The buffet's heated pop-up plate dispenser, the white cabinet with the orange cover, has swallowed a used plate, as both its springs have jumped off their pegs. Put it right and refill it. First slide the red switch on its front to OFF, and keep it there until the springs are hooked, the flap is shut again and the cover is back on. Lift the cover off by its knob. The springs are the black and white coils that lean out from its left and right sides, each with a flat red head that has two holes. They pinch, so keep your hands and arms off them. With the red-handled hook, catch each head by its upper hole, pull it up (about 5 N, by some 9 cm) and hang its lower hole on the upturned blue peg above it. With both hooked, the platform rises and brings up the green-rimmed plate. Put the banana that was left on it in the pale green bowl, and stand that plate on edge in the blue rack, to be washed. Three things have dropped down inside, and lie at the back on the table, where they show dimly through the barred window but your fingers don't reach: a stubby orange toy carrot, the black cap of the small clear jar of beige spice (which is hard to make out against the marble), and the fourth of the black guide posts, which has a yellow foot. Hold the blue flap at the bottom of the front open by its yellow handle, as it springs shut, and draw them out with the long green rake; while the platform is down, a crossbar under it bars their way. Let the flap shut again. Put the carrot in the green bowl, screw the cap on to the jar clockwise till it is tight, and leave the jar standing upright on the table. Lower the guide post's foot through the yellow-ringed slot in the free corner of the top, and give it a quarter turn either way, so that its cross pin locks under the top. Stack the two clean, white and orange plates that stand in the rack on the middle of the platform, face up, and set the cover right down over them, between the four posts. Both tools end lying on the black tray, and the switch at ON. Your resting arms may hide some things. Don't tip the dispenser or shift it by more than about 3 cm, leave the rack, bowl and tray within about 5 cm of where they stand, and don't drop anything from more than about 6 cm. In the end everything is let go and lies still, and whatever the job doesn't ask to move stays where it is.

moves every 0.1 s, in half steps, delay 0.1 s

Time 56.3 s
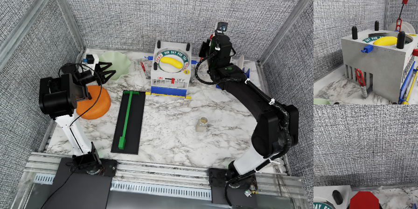C559 R559637415508521597599510490020 L448671404589498546546501411050

R466504501498480502490
R466504499500482502490
R468504499500484502490
R472502499500486502490
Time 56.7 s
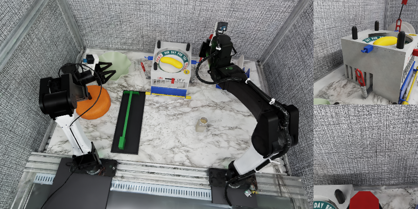C559 R559638416505521598599510492020 L448671404589498546546501411050

R474502498500488502490
R474502496500488502490
R474502496500488502490
R474502496500490502490
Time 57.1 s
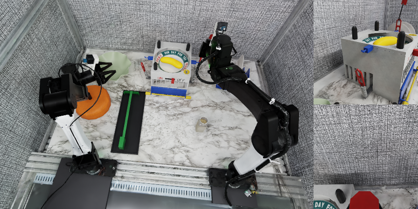C559 R558638416504521598599510493020 L448671404589498546546501411050

R478502498500490502490
R482502498500492502490
R482502498500492502490
R484502497500494502490
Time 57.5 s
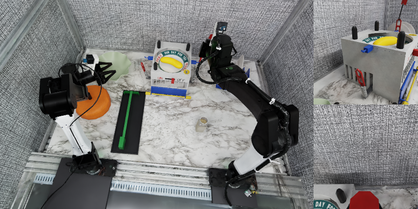C559 R558638416504521598599510494020 L448671404589498546546501411050

R484502497500494502490
R484502497500494502490
R486500497500494502490
R486500499500494502490
R486502499500494502490
R486500499
R488500499
R488500499
R488500499
R488502499
R488500499
R490500499
R490500499
R490500499
R490500499
R490500499
R490500499
R490500499
R490500499
R490502499
R490512499
R490522499
R490530499
R494526499
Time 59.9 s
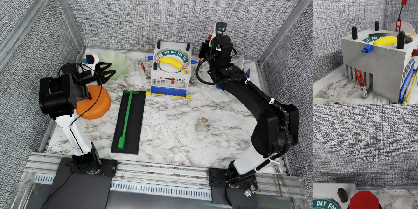C559 R557639416501520598599511497020 L448671404589498546546501411050

R498528498
R524532500495512494490
R540540498491518491490
R572582501476532482490
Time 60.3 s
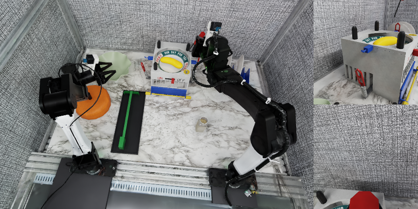C559 R544631415482506598596521516020 L448671404589498546546501411050

R589612504468538477490
R593622506464540475490
R597624507459542474490
R597620507459542474490
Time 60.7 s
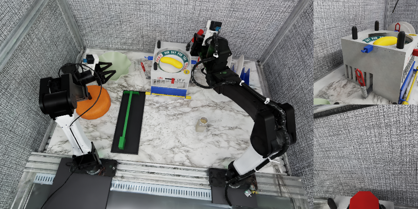C559 R543630415481502598596522518020 L448671404589498546546501411050

R597618507459542472490
R597620507459542472490
R597620507459542472490
R589614506459538474490
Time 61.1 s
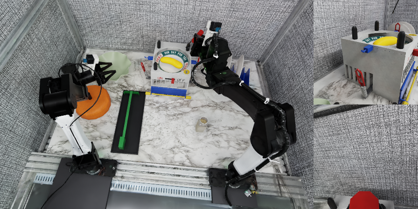C559 R545632415482504598596521517020 L448671404589498546546501411050

R579598505464536475490
R560582501468530479490
R544570498472526484490
R534560497475520488490
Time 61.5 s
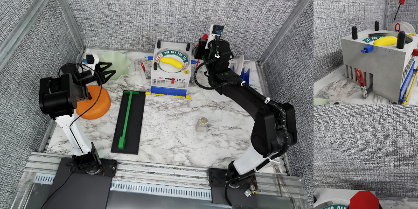C559 R551638416491512599599516507020 L448671404589498546546501411050

R528550497479516492490
R520538496483512493490
R512528499489508495490
R508518499494506497490
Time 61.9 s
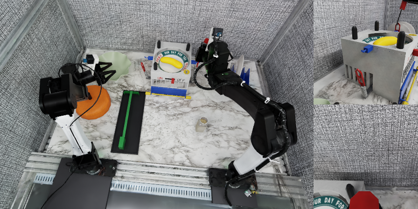C559 R554643415497518598599513501020 L448671404589498546546501411050

R506514499496504498490
R506512499496504498490
R506510501
R506508501
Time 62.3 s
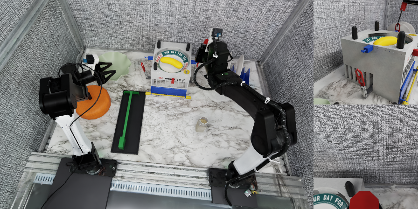C559 R554644415497520598599512500020 L448671404589498546546501411050

R506506501
R504504502
hold
R490496503
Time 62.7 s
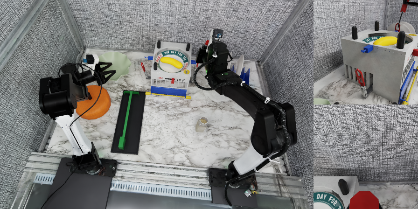C559 R556645415502522598599511495020 L448671404589498546546501411050

R488494503502492502490
R488496503502492502490
R478496502502486504490
R468496501503482506490
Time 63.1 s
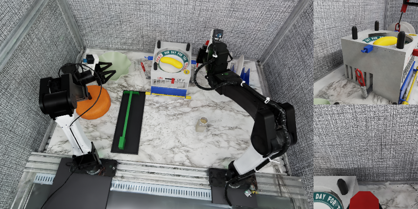C559 R556645415501522598599511496020 L448671404589498546546501411050

R466496499503480506490
R466494499503480506490
R468496499503482506490
R470496497501482506490
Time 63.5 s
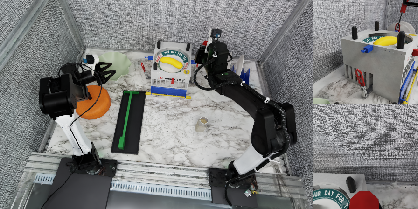C559 R552645415493522597599513505020 L448671404589498546546501411050

R470494497502482504490
R470494497502482504490
R476494498502486504490
R482494500502490504490
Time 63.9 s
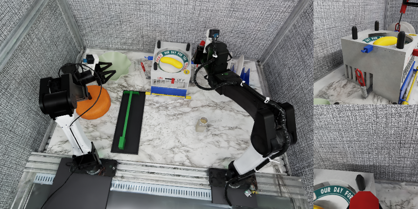C559 R549646415486522596598514511020 L448671404589498546546501411050

R488494499502494504490
R490494501
R492492501
R492492501
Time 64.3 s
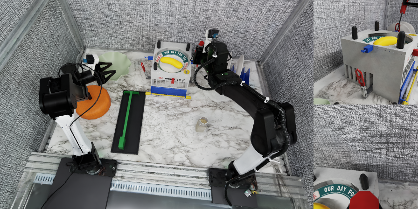C559 R548646415485523596598514512020 L448671404589498546546501411050

R494492501
R496492500
R496494500
R498496500
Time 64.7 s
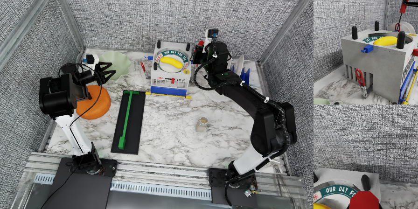C559 R548645415483521596598515514020 L448671404589498546546501411050

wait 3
R497470484
R495442468
R469438465502500498490
R442432461506502495490
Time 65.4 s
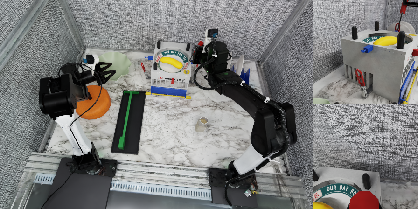C559 R546644414483524596598515514020 L448671404589498546546501411050

R437440466508502495490
R438460478507506493490
R445476493505510491490
R438484504505512491490
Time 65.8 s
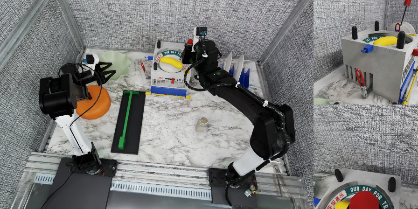C559 R532637409480519596598513518020 L448671404589498546546501411050

R455496508503512492490
R450502507503512490490
R449492509505512489490
R435480512507512489490
